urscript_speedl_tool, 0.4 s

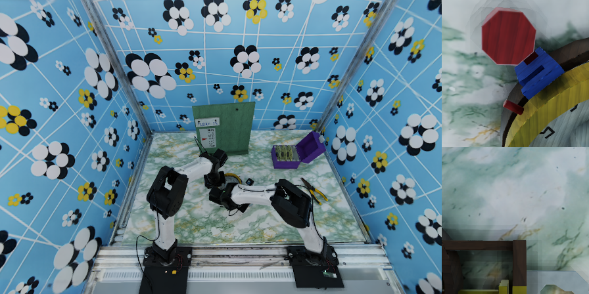R 100 868 378, 39 80 46, 76 0 -65, 15. L -33 856 442, 13 99 4, 98 -13 16, 9. Camera 893, -1 77 64, 100 2 0

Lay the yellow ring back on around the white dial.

speedl(in_tool([0.000, 0.000, 0.000, 0.00, 0.00, 0.00]), a=5) # right
rq_move(255) # right
speedl(in_tool([-0.001, -0.002, 0.001, 0.00, 0.00, 0.00]), a=5) # left
rq_move(255) # left
